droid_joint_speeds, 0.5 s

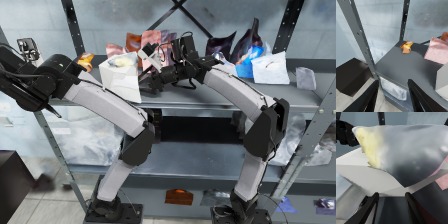R joints 42 91 106 -39 -43 -19, 242 146 418, 3 96 -29, 100 -3 1, 55. L joints 98 60 105 -84 69 36, 135 383 473, 88 41 -24, 43 -90 4, 61. Camera -356 14 727, 81 4 -58, 5 -100 0

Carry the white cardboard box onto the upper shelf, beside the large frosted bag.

[0.10, 0.14, 0.15, 0.03, 0.10, 0.05, 0.41, -0.02, 0.00, 0.00, 0.02, -0.02, -0.03, 0.33]
